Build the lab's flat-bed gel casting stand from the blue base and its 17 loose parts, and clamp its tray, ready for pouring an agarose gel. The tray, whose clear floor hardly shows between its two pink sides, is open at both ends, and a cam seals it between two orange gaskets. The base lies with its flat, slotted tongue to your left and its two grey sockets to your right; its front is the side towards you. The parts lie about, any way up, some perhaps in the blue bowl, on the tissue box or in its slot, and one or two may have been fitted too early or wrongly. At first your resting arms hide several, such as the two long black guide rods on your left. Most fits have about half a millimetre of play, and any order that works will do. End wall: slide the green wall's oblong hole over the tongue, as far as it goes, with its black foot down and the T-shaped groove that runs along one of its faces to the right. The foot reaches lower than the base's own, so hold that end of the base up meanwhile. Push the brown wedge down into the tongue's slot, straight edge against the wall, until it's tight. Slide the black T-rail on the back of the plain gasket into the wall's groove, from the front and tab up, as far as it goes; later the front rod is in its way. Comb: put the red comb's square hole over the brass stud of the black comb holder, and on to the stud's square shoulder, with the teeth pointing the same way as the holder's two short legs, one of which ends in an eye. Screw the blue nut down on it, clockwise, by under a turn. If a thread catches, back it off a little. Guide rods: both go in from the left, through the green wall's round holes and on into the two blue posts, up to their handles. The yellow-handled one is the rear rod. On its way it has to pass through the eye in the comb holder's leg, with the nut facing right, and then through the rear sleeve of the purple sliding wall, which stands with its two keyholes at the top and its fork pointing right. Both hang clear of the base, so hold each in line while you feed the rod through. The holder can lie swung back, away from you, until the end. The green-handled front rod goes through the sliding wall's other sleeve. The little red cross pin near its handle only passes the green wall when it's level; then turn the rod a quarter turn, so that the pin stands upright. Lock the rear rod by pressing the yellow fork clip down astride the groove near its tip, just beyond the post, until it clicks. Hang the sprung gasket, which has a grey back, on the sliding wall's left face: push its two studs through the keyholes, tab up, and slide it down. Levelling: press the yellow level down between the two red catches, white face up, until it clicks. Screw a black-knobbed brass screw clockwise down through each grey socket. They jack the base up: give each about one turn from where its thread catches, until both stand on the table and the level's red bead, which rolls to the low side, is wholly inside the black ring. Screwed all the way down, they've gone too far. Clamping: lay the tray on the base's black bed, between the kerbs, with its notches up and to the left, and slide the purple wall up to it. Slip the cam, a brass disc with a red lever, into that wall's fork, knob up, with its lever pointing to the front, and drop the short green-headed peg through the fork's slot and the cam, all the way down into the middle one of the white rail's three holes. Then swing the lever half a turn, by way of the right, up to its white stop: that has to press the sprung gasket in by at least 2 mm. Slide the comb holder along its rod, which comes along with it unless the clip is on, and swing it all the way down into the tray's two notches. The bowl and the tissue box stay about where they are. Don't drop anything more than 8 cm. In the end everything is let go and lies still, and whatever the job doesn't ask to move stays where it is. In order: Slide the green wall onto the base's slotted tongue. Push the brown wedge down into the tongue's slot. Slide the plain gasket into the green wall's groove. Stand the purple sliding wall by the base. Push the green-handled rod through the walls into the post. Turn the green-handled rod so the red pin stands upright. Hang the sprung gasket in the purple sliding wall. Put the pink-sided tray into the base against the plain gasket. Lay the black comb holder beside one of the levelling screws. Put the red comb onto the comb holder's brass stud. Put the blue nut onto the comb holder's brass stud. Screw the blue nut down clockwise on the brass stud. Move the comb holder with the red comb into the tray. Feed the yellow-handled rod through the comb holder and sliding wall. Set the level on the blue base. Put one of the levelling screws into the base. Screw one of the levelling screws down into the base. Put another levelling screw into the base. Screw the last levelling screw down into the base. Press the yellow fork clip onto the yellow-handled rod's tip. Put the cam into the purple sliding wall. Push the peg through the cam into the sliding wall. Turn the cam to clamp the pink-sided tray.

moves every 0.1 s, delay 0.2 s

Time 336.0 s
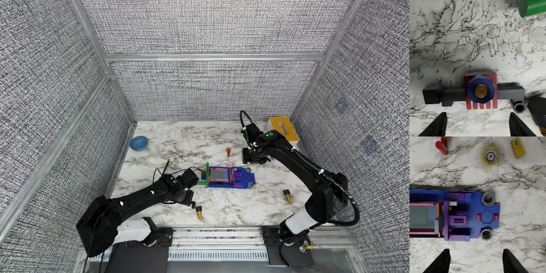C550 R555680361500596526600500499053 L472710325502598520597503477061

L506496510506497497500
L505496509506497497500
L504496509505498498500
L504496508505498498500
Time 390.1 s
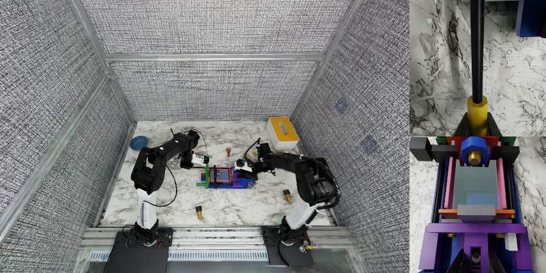C550 R544712357427568502502499600022 L476714370499600500497500400015

R501500502 L495498502
R501500502 L495498502
R501500502 L495499502
R501500502 L495499502
R501500502 L496499502
R501500502 L496499502
R501500502 L496499502
R501500502 L496499501
R501500502 L496499501
L497500501
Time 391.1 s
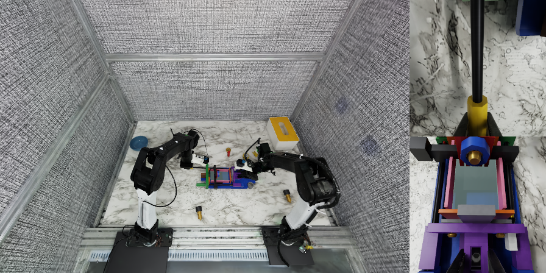C550 R544712357427568502502499600022 L475714370498600500497500400015

L498500501
L498500501
L498500501
L498501501
L498501501
L498501501
L498500501
L498501501
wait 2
R501500500500499500490 L501502499500499497490
L502504497500498494490
L502504497501498495490
L505504498500499496490
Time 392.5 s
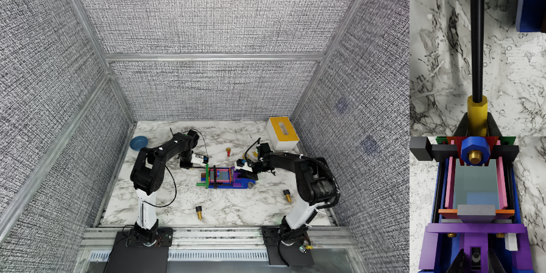C550 R544712358427568502502500600022 L474713370498600501498501400015

R498500499501498499490 L511506499500501496490
R496500499 L511506499499501496490
R496500500 L511506499499501496490
R495501499 L511506499499501496490
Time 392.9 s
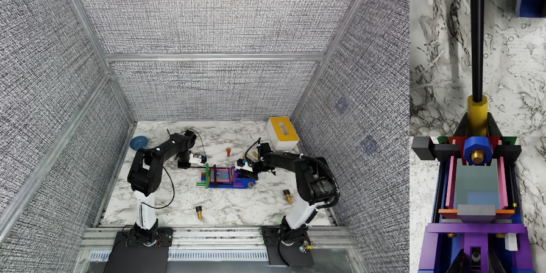C550 R544712358427568501502500600022 L472713370498600502500502400016

R495500499 L511506498499501496490
R495499499 L510506497499501497490
R494499499 L509505498499501497490
R494498499 L507504498
R493499499 L506503498
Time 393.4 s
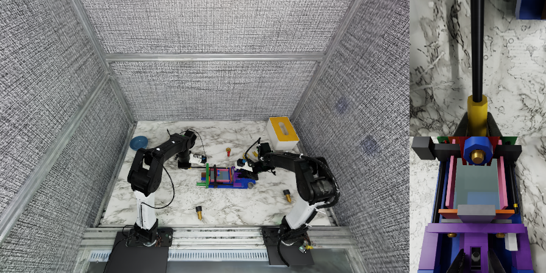C550 R544712358427568501502500600022 L473713370500600502500502400016

R493499499 L505503498
R492500499 L505503498
R492500499 L504503498
R492500499 L503502498
